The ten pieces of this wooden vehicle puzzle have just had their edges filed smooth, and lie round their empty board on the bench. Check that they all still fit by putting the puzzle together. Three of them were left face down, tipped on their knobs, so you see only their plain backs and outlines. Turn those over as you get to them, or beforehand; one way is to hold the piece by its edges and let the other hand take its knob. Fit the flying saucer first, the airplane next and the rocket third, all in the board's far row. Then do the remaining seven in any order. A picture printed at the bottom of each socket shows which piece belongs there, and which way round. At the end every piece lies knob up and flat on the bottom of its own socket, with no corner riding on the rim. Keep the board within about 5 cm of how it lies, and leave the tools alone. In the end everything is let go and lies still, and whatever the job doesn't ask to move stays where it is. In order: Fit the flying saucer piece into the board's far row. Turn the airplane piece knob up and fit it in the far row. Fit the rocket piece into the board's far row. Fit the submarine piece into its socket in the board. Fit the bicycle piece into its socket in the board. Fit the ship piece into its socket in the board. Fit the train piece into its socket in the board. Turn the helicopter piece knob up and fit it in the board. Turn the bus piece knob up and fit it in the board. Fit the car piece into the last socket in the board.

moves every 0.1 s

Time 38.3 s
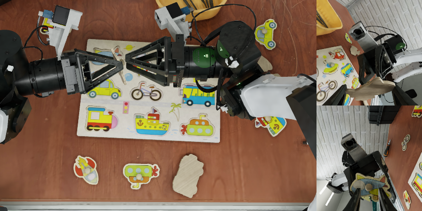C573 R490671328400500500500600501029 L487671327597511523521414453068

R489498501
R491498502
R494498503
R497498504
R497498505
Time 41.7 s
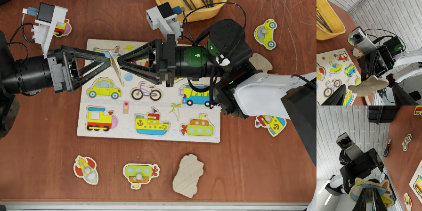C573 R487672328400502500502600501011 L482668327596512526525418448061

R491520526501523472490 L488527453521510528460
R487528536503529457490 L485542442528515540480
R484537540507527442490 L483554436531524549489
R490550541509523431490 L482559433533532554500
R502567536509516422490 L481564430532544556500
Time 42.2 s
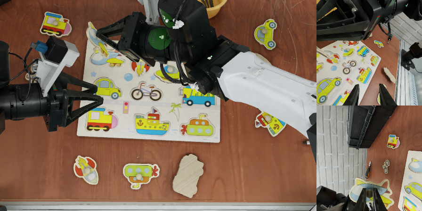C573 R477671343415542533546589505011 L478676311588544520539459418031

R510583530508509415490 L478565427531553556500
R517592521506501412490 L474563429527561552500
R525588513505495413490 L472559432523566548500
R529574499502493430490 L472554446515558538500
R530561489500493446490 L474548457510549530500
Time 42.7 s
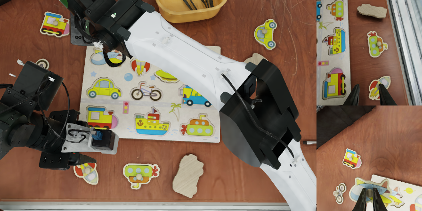C573 R471694356473586544596524512011 L475695290554584490481501402031

R529548481497495463490 L478536474505531519500
R518535483498497477490 L483527483501517511500
R511525487498498486490 L487518486498508506500
R505520490499499491490 L490513487496504504500
R505520491498499493490 L493509488496502503500
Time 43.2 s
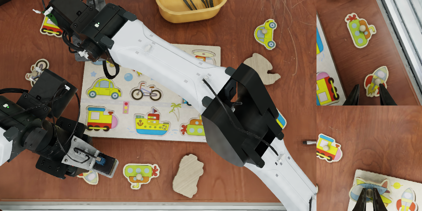C573 R475701352489589543599505515011 L471702288542590487462505408031

R505520491497499493490 L493508488495501503500
R505519492497499494490 L493508487494501503500
R503516493498499494490 L493507486494501503500
R503516493498499494490 L494506488494500503500
R503516493498499494490 L495504490495500502500
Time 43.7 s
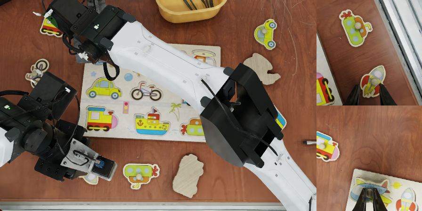C573 R475703352491590543599502515011 L470703286540590485461502408031

R503514493498499495490 L497502493496500501500
R503509495498499496490 L499500495
R502502498 L500499498
hold
R500498501
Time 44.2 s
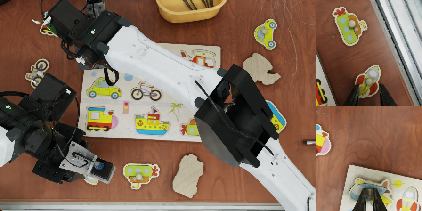C573 R476706350495591541599498516011 L469704285539591483461499408031

R499497502 L502499500
R498497502 L502499501
R498497502 L502499501
hold
hold
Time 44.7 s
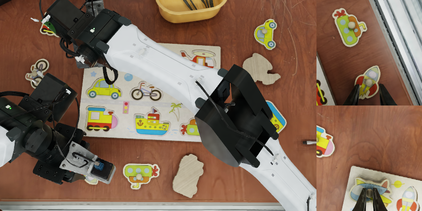C573 R476705350494591541599499516011 L470704284539590482461499408031

R501502500
R501502500
R501502500
hold
R501502498 L501504501
R501502497 L501509501501500501500
R502502496 L501514500
R501501495 L501517498
R500498496 L501513499
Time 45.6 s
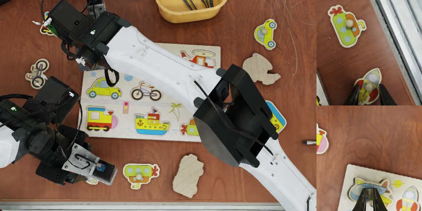C573 R477707350496591540599497516011 L470707284539590482460499408031

R498494498 L501508501
R498494497 L500504502
R499494497 L499503500
R499494497 L498503499
R499494497 L498503498
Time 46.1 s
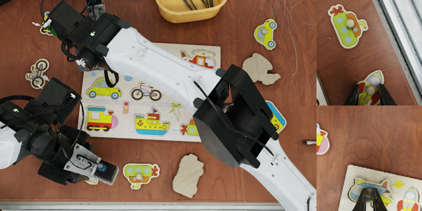C573 R476707350496591541599497516011 L471708284540590482460500408031

R499494497 L498503499
R499495497 L498502500
R499495497 L498501501
R499495498
R499495499
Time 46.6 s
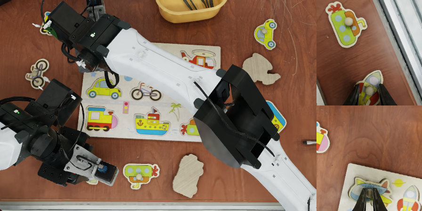C573 R476707349496591541599497517011 L470709284539590483461499408031

R499495500
R499495501
R499495502
R499495502
R499496502
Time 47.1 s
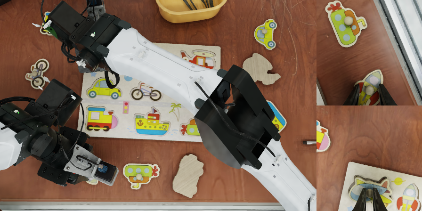C573 R477707348495591540599498517011 L470709284539591483461499408031

R499497502
R499498502
hold
hold
hold
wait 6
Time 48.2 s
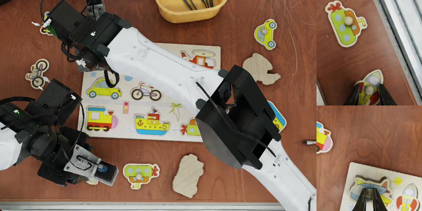C573 R476706349495591541599499516011 L470709284539591483461499408031

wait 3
R500502501
R500503501
R500505501
R500506501
R500508500
R501509500
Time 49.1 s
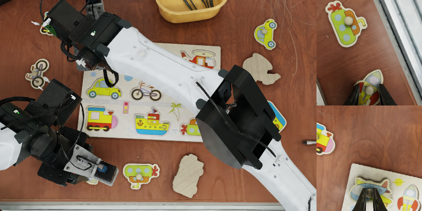C573 R476705349494591541599499516011 L470709284539591483461499408031

R502511499
R502513499
R503513498
R504514497498501497490
R505514497498501497490
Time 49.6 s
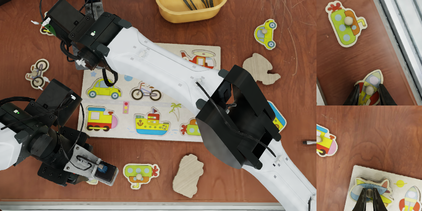C573 R475705350492590542599501516011 L470709284539591483461499408031

R505514497497501497490
R505514497498500497490
R505514497498500497490
R505514497498500497490
R505513497498500497490
R504512498498500497490
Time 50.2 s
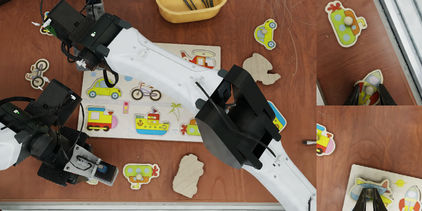C573 R475706349493591542599500516011 L470709284539591483461499408031

R503510499
R502508499
R502504499
R502504499
R502504499
R501504499
R501504498
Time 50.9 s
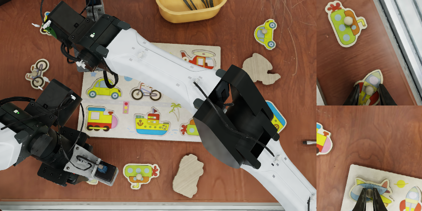C573 R476707349494591542599499516011 L470709284539591483461499408031

R501504498
R501504498
R501504498
R501504498
R501503499
R500498499500500501490
R500492500
R499492499
R499492499
R498492500
R499492500
R499492500
R499492500
R499492500
R498492501
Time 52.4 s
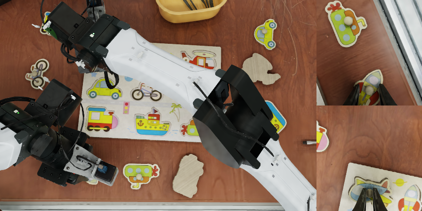C573 R476708348496591540599497516011 L470709284539591483461499408031

R496491503502500503490
R496491503502500503490
R496491503502500503490
R496491503502500503490
R496492503502500503490
R496492503502500503490
R497492502502500503490
R498493501
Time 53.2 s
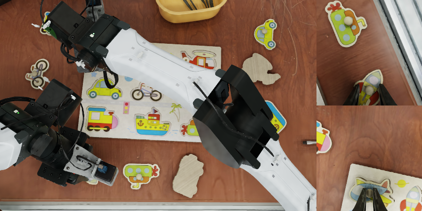C573 R476708349494591541599499516011 L470709284539591483461499408031

R499493501
R499493501
R500495501
R500498500
hold
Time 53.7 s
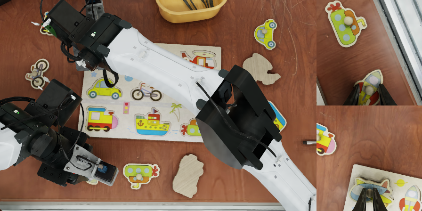C573 R475705349493590542599501516011 L470709284539591483461499408031

R501502499
R502502499
R501502499
hold
hold
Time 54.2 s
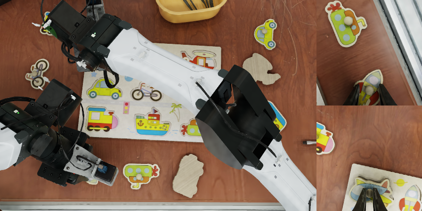C573 R475706349493591542599500516011 L470709284539591483461499408031

hold
R501499500
R502499500
R503499500
R503499500
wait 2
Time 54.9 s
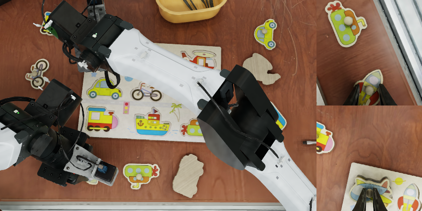C573 R476706349493591542599500516011 L470709284539591483461499408031

hold
hold
R501502501
R501503501
R501503502
